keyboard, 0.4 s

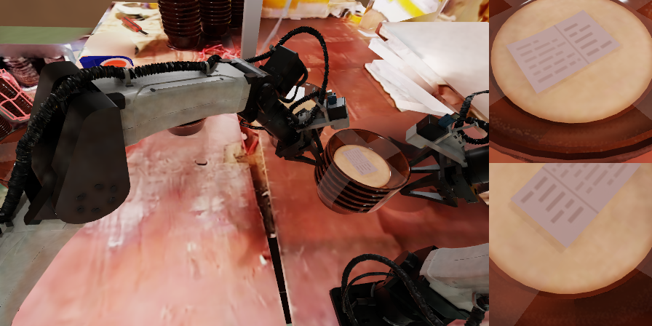R 347 339 250, -52 81 27, 47 1 88, 59. L 182 348 312, 80 57 -21, -26 0 -97, 33. Camera 465, 5 78 63, 100 -7 0

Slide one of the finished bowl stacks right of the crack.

R> d8 f3 s5 k2 l1 x1 L> a11 f11 w19 q2 j3 x1
